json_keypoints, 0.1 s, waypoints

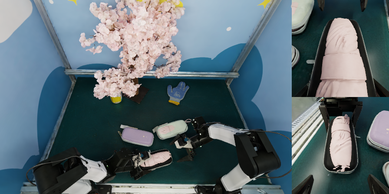R 182 -109 59, -25 81 -53, 95 30 0, 90. L 137 42 20, 25 -80 -55, -95 -31 0, 82. Camera -113 63 885, 62 -2 -79, 0 -100 2
{"right": {"points": [212.0, -205.9, 123.0, 129.0, -125.3, 59.4, 234.1, -92.5, 59.0]}, "left": {"points": [106.1, 137.2, 85.8, 88.2, 26.0, 20.2, 185.0, 57.1, 19.9]}}

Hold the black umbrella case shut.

{"right": {"points": [205.6, -187.2, 106.3, 122.9, -106.4, 42.4, 228.6, -74.1, 42.0]}, "left": {"points": [106.5, 137.3, 86.0, 92.9, 27.7, 20.3, 180.5, 56.0, 19.5]}}
